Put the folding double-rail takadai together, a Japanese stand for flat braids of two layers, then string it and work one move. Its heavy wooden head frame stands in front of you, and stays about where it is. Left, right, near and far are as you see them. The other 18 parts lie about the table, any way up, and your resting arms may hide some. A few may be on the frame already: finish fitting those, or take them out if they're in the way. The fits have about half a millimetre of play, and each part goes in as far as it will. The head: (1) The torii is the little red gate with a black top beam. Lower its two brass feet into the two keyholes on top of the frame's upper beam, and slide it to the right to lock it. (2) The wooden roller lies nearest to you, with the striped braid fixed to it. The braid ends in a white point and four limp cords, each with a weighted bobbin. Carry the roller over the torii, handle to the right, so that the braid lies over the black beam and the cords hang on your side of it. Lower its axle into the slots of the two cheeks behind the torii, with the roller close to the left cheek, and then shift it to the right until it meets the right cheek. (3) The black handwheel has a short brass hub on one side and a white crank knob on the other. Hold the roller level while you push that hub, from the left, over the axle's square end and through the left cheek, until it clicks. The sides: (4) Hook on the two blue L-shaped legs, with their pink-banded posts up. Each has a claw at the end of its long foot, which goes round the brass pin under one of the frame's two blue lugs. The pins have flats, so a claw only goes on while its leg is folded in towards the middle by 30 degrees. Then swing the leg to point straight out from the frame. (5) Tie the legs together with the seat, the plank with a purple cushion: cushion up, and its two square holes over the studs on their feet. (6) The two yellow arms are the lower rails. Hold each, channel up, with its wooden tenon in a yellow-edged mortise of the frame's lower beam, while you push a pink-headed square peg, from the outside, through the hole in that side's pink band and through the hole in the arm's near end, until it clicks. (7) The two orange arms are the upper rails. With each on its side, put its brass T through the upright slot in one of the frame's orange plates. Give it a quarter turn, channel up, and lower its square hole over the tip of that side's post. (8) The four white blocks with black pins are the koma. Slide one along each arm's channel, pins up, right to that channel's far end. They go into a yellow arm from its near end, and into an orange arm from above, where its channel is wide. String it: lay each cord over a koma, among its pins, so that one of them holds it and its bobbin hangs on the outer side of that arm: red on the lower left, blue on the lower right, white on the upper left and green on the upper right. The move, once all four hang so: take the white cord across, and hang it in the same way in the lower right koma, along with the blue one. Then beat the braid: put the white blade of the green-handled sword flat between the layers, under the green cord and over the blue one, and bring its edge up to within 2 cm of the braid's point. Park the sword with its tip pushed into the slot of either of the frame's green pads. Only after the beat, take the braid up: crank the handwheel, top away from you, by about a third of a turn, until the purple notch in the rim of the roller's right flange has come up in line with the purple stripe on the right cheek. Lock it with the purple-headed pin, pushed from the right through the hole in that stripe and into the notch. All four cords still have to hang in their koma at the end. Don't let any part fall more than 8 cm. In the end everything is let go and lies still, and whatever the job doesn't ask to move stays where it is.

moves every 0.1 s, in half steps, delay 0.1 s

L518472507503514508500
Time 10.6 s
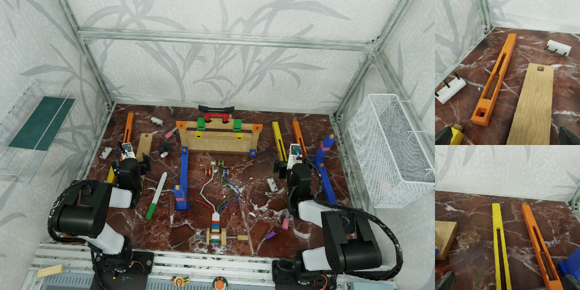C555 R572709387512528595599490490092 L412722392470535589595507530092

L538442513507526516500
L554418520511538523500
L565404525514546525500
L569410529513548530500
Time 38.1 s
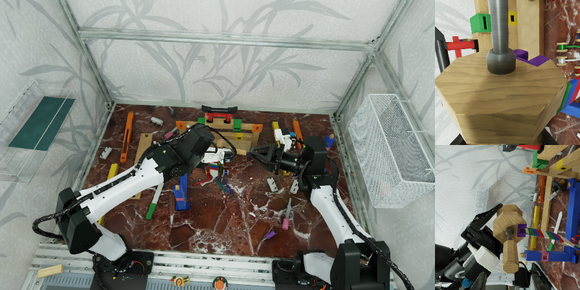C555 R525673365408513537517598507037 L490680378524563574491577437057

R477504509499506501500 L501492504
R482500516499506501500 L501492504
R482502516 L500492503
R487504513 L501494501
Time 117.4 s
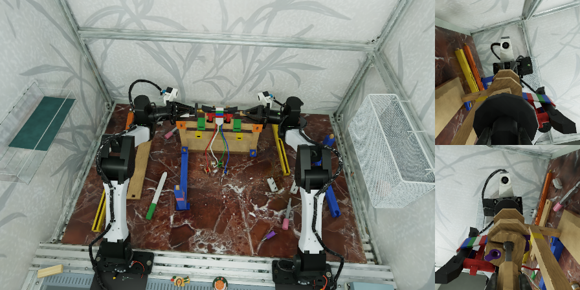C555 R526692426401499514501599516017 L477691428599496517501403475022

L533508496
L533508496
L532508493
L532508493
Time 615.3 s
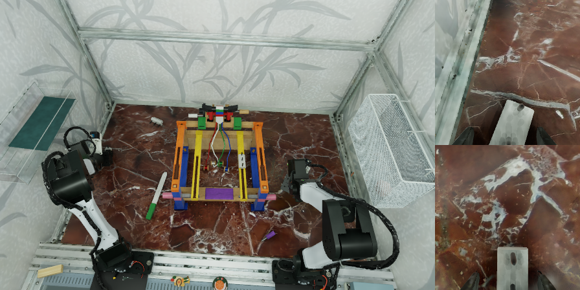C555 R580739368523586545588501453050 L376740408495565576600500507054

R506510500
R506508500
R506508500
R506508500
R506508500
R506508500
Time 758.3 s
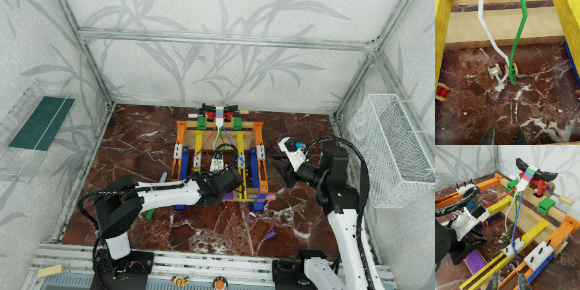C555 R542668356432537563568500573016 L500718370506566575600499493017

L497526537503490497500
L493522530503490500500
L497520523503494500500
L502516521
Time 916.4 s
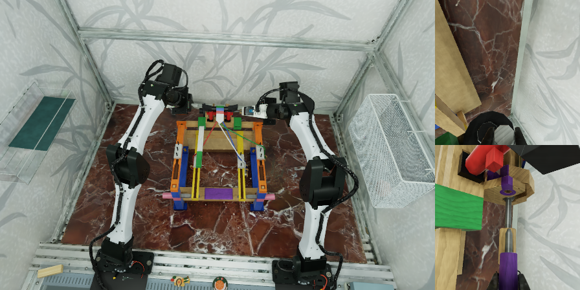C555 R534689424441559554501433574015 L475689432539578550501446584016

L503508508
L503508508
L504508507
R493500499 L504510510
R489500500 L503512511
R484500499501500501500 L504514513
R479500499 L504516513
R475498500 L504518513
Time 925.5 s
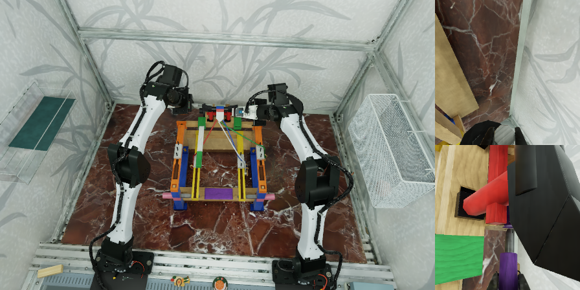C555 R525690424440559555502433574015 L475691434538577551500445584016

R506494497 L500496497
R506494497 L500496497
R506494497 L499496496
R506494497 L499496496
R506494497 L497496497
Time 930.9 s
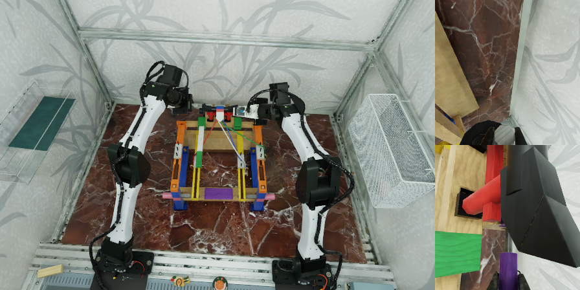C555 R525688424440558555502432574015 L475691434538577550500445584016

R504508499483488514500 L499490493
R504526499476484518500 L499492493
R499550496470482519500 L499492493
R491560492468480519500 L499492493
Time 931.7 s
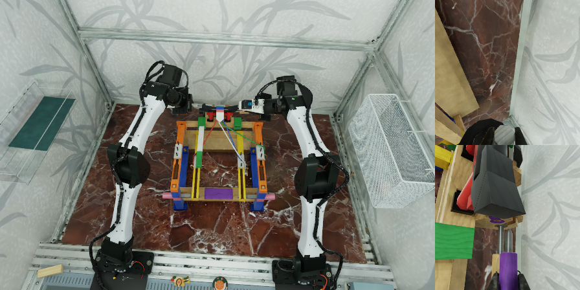C555 R527685425430556545503440580015 L475691434538578551500446584016

R489538494489492506500 L500494497
R490538496490492504500 L500496497
R490538496490494504500 L500494497
R490538496490494504500 L500494497
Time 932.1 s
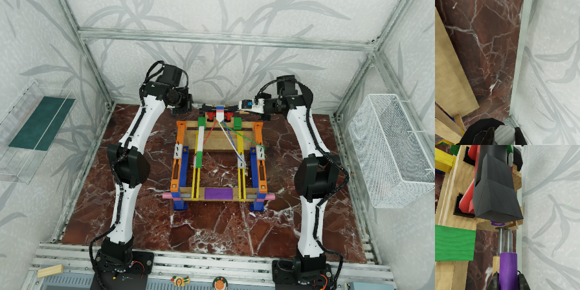C555 R527685424430556544503440580015 L475691434538578551500446584016

R490538496490494504500 L500494497
R492538497490494504500 L500494497
R492538497490494504500 L500494497
R492538497490494504500 L500494497
R490538496490494504500 L500496497
R490538496490494504500 L500494497
R492536497492494503500 L500494497
R493536499492496503500 L500494497
R493536499492496503500 L500494497
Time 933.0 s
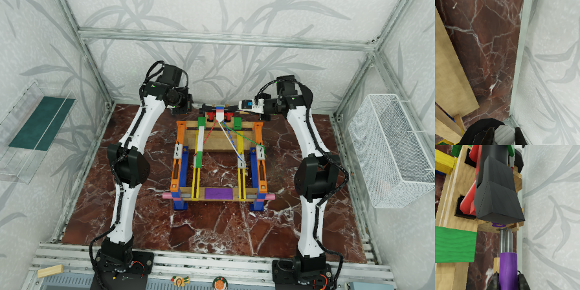C555 R527685424429555543503440580015 L475691434538578550500446584016

R493536499492496503500 L500494497
R493536499492496503500 L500494497
R493536499492496503500 L500494497
R493536499492496503500 L500494497
R496532499493496501500 L500494497
R497520500 L500494497
R499506499 L500496497
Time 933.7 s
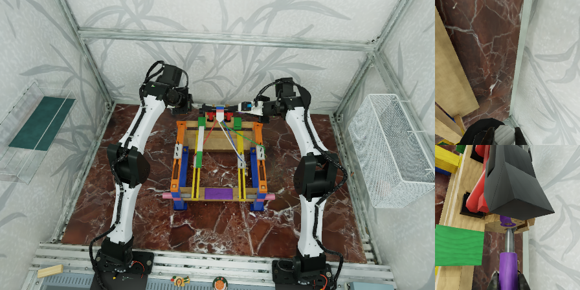C555 R526690424428556540502444583015 L475691434538578550500446584016

R499496499 L500496497
R499494499 L500494497
R499494499 L500496497
R499494499 L500494497
R500494500 L500496497
R500494500 L500494497
R500494500 L500496497
R499494499 L500494497
R499494499 L500496497
R500494500 L500496497
R500494500 L500496497
R500494500 L500496497
R500494500 L500496497
R500494500 L501496499
R500494500
R500494500 L501496499
R499494501 L501496499
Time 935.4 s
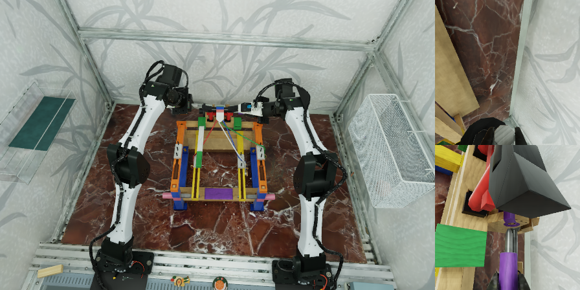C555 R526690424427556540502444583015 L475691433538578550500446584016

R496494501 L501496499
R497494503 L501496499
R499494501
R500494503 L501496499
R500496503
R500496503
R499496501 L501496499
R499498501
R496498501 L501496499
R493498501
R493498501
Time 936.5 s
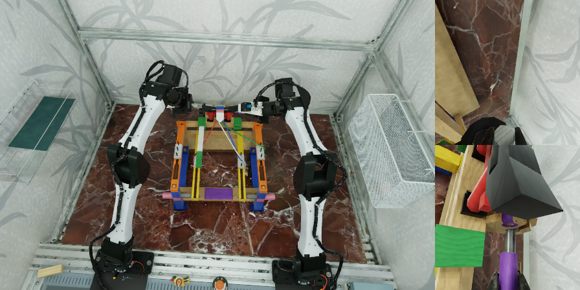C555 R526690424427556540502443582015 L475691433538578550500446584016

R490498501
R489498503
R486498503
R484498501
R483498503
R484496504
R489496506
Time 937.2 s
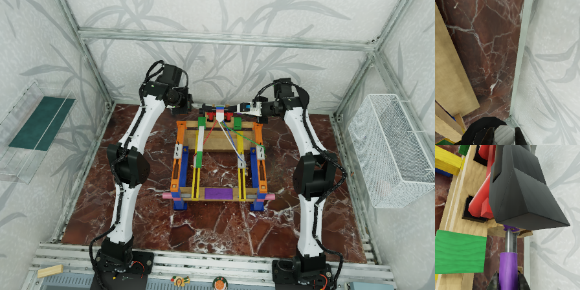C555 R525690424427556539501443582015 L475691433538578550500446584016

R489498506
R490498504
R493498504
R493498504
R493498504
R493498504
R493498504
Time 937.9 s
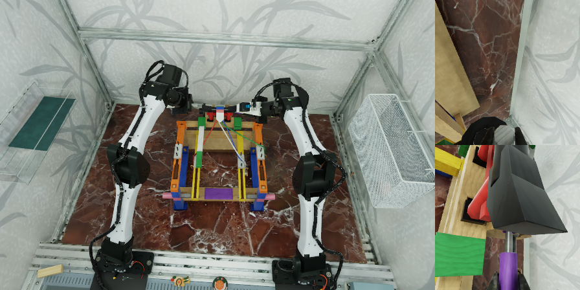C555 R524690424427556539501443582015 L475691433538578550500446584015

R493498504
R493498504
R493500504
R496500504
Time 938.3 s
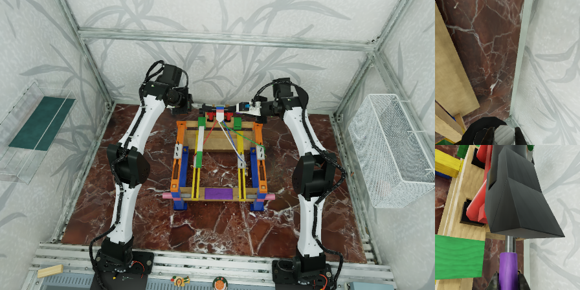C555 R523689424427556540502443582015 L475691433538578550500446584015

hold
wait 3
R499500501
R496500501
R494500503
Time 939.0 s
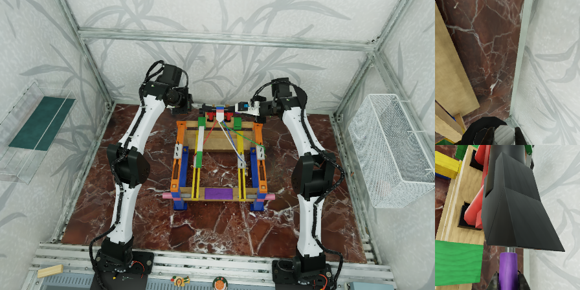C555 R523689424427556540502444583015 L475691433538578550500446584015

R493500501
R493500501
R493500501
R493500501
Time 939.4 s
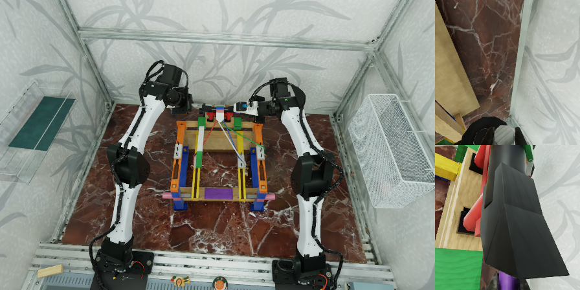C555 R521689424427556540502444583015 L475691433538578550500446584015

R493500501
R492500503
R490500501
R490500501
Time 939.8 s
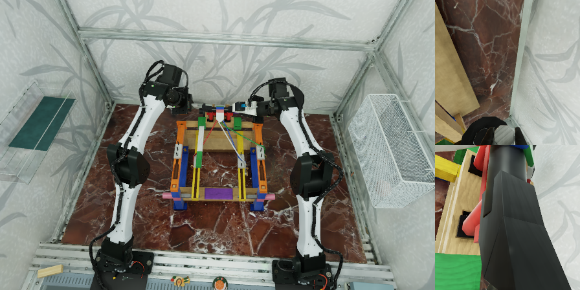C555 R520689424428556540502444583015 L475690433538578550500446584015

R490500501
R490500501
R490498501
R492500503
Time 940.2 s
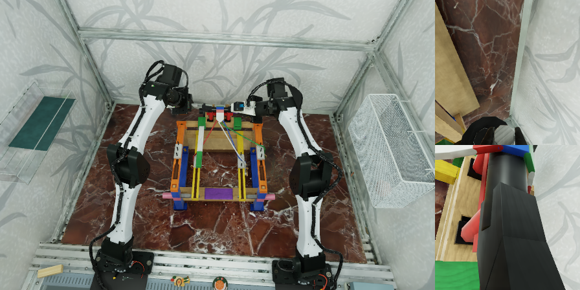C555 R519690424428556540502444583015 L475690433538578550500446584015

R493500501
R493500501
R493500501
R493500501
R493500501
R493500501
R493500501
R493500501
R493500501
R493500501
R493500501
R497500500 L500500500500500500514
R500500500 L499500501500500500513
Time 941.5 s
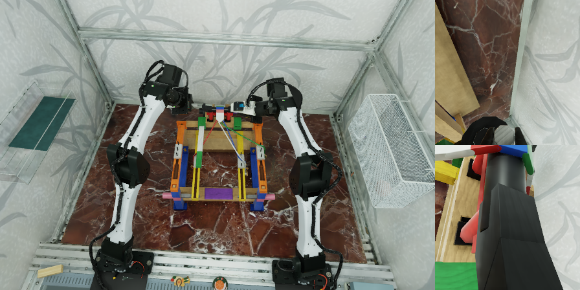C555 R519690424428556540502444583015 L475690433538578550500446584020

L499500501500500500508
L494502503
R500500500501500501514 L483484489
R500500500501500501510 L472466475
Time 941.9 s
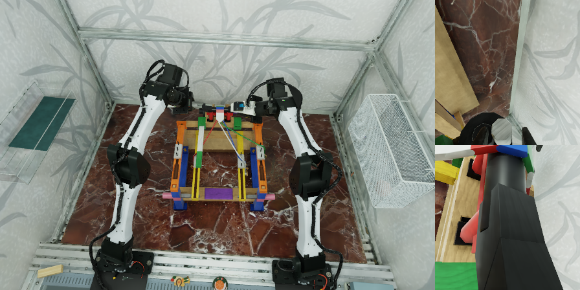C555 R519689424428556540502444583018 L476689433539577551500445583028

R501502499500500500505 L462446459
R511506497 L456436451500500503500
R527502493 L459446448506512508500
R537496489 L463464446510522516500
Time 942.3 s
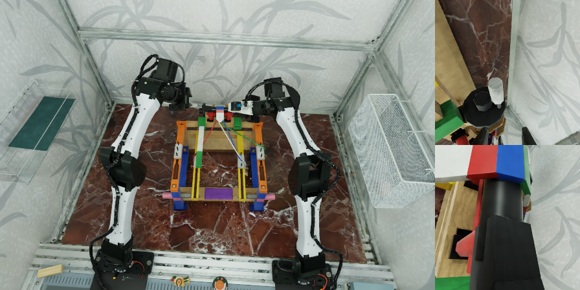C555 R517688424427555541502442581024 L473674426541573555502439580028

R551484480 L472488449513532521500
R562474471 L480494458517536523500
R578456456494502500500 L484492465523538523500
R586432442 L486488469528540523500
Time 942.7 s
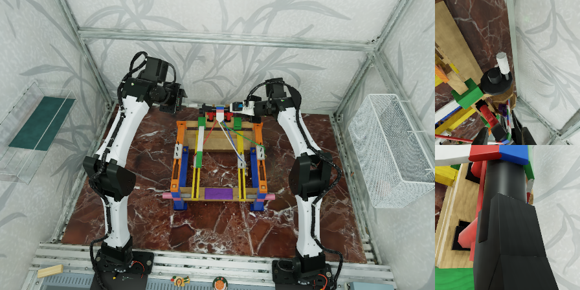C555 R520690424428556541502443582024 L471668417543573554518435574028

R566428445 L487498484520528517500
R548416432497504508500 L489500492518524515500
R535422419489510514500 L487506496518522515500
R534422407482516518500 L486514489517522517500
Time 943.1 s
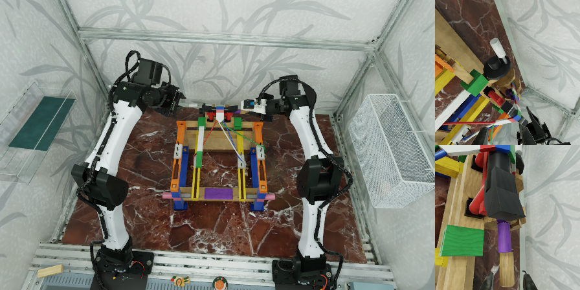C555 R529682418429556542506445583024 L471663410547569555536428559028

R531426429489514517500 L486514494513516513500
R529426428489518520500 L487504496517516511500
R534436423487520521500 L487504493518518513500
R536440412482524524500 L487510487518520515500
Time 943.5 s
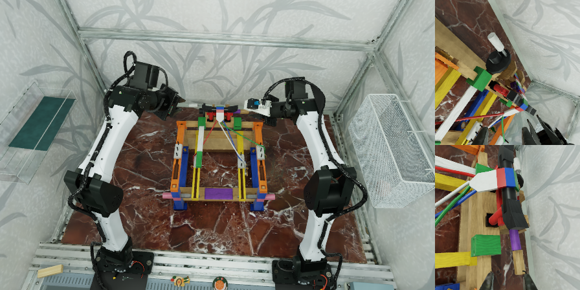C555 R530675408429555544516451586024 L470661405549567556545426549028

R532440433489518520500 L487510496514516511500
R531438432493520521500 L489508497517516511500
R531450424489522523500 L489512494518518513500
R534460409483524526500 L487516487518520515500
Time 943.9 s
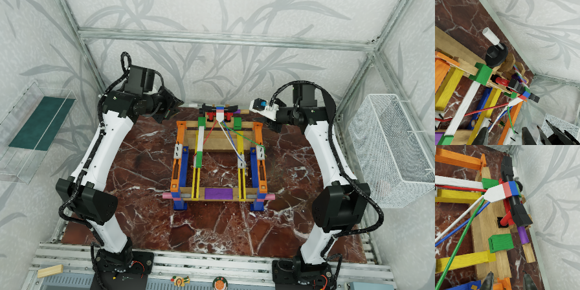C555 R533669398429552548529458586024 L469659401551564557554424538028

R534454404485526527500 L489510483521522515500
R534456404486526528500 L489506483524524515500
R529468405486526528500 L487508484524522515500
R528480407485524530500 L487512484526522517500
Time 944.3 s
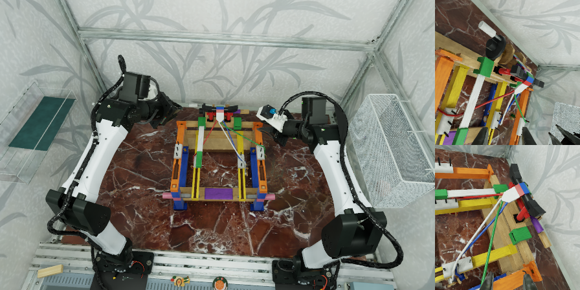C555 R536664383430548553543469585024 L468657394554561558562425522028

R526490408485524530500 L489514483527524518500
R527494416486524528500 L490516487526522517500
R524502416485524530500 L490516484527524518500
R521508416486524531500 L490518482530526521500
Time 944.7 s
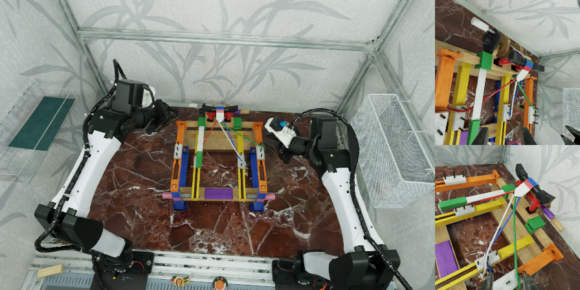C555 R538664370431543558556481581024 L467656387557558559569428504028

R520510435487518524500 L490520490524520518500
R515508448490516521500 L491520486528522520500
R515508459492514520500 L491522483531524520500
R514518463490512518500 L490530473535528524500
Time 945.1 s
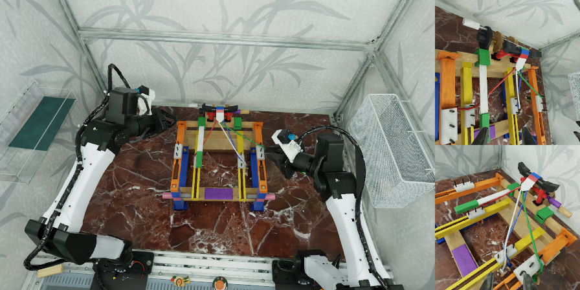C555 R539667360431540561564493576024 L466656381559554559574435486028

R515514467493510516500 L490526470538528524500
R513502479497508511500 L490524473541530524500
R510502484499506507500 L491526475543528525500
R508500489 L493532479543528525500
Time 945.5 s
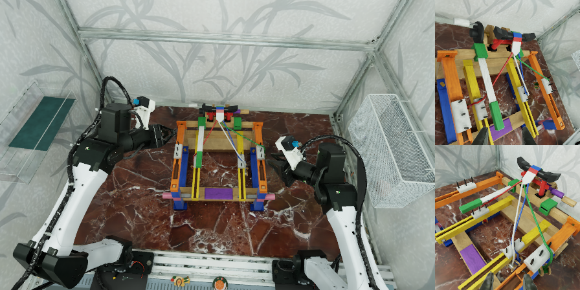C555 R540668357432538563567499574024 L464657371563549560577448463028

R508502491 L494534480541528524500
R510502493 L496534484540526522500
R510502493 L496534487538524524500
R510502493 L497536489537522522500
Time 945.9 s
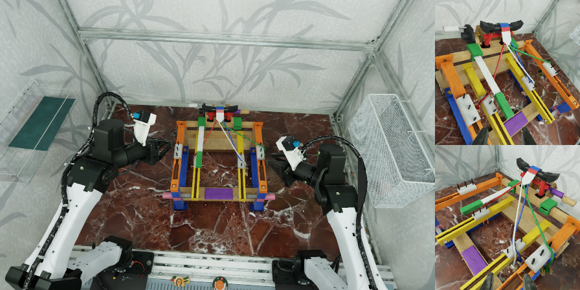C555 R540668357432538563568500573024 L463661363566544561575466443028

R510502493 L497534492535520521500
R508502491 L499530501524514515500
R507502493 L499528507523512514500
R506502494 L499528510518510513500
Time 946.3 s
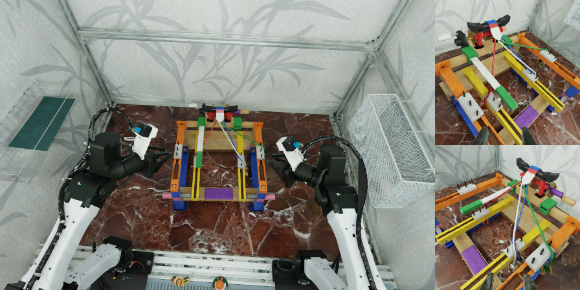C555 R540668357432537563568500573024 L463662358569540561571481432028

R507502496 L497534508517508511500
R507502496 L497528511511506508500
R507502496 L499526513511506508500
R507502496 L499528513511506508500
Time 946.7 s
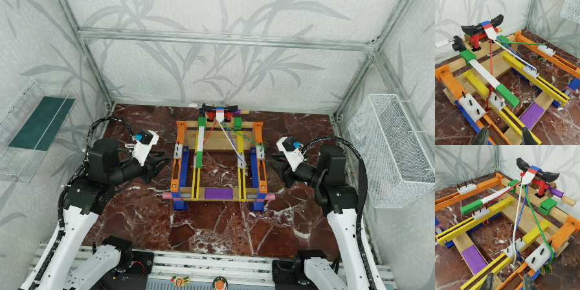C555 R540668357432537563568500573024 L463664356570538561568490428028

R507502496 L499532513509504508500
R506502494 L499530513507504507500
R503502494 L499526516507502507500
R500500494 L499526518504502504500
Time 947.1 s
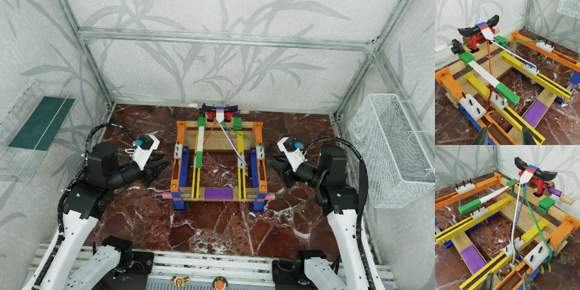C555 R541668356433537564569500572024 L463665354570536561566497425028

L499524518
L499522521
L500522523
L499524524
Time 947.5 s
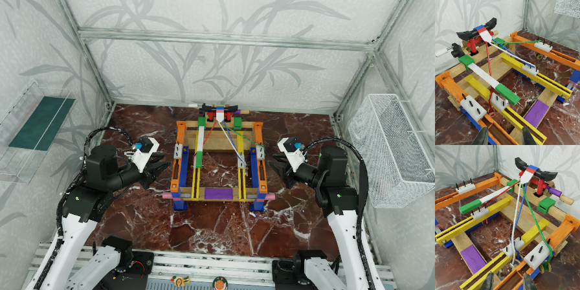C555 R541668356433537564569500573024 L462665353571535561565500424028

L499524524
L500524523
L499524524
L499524524
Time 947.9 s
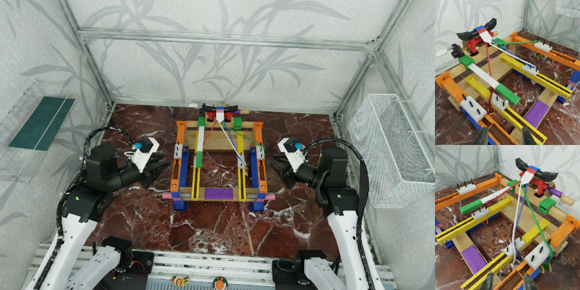C555 R541668356432537564568500573024 L463665353571535561565500424028

L499526524
L499524524
L500524523
L499524524
L499524524
L499524524
L499524524
L499524524
L500522520
L501514513
L500504506
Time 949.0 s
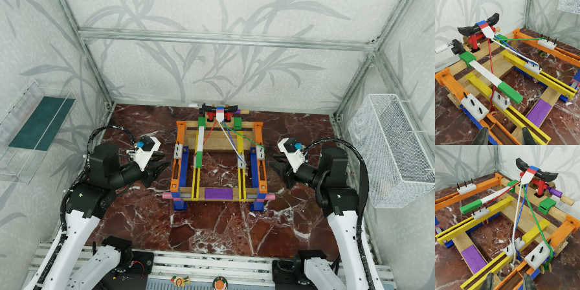C555 R541668356432537564568500573024 L462668356570537561566498425028

hold
hold
R501502501
hold
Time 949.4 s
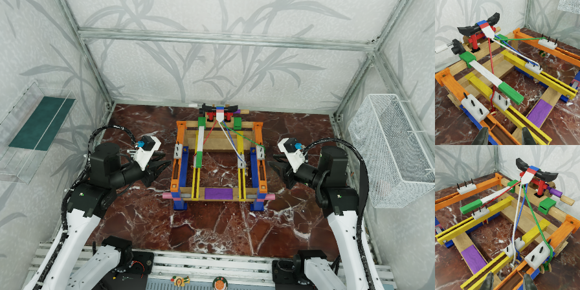C555 R541668356432537564568500573024 L463668356570536561566499425028

hold
hold
hold
hold
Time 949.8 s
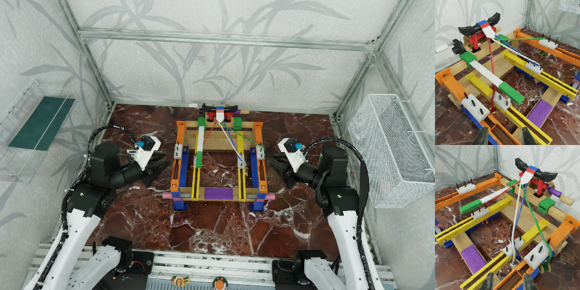C555 R541668356433537564569499573024 L462668356570536561566499425028

hold
hold
hold
hold
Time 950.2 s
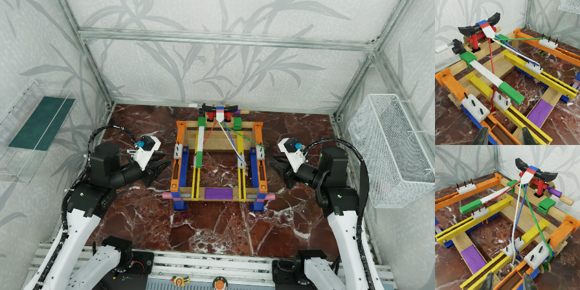C555 R541668356432537564569499573024 L462668356570536561566499425028

hold
hold
hold
hold
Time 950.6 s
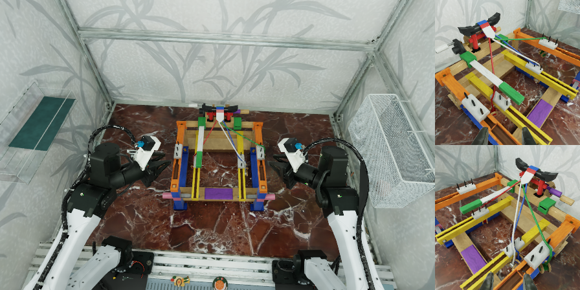C555 R541668356432537564568500573024 L462668356570536561566499425028

done
